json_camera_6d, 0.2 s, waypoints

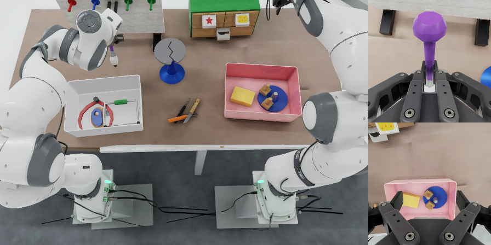R 388 -399 976, 3 33 94, 99 9 -6, 88. L -307 -330 1104, -10 -11 99, 99 -12 8, 13. Camera 1110, -1 -38 -92
{"right": {"position": [0.388, -0.399, 0.976], "rotation": [0.104, -0.941, 0.322, 0.994, 0.088, -0.064], "gripper": 0.088}, "left": {"position": [-0.307, -0.330, 1.104], "rotation": [-0.111, -0.986, -0.124, 0.989, -0.122, 0.084], "gripper": 0.013}}

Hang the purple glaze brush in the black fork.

{"right": {"position": [0.388, -0.399, 0.976], "rotation": [0.104, -0.941, 0.322, 0.994, 0.088, -0.063], "gripper": 0.088}, "left": {"position": [-0.303, -0.368, 1.126], "rotation": [-0.149, -0.955, -0.258, 0.984, -0.170, 0.062], "gripper": 0.000}}
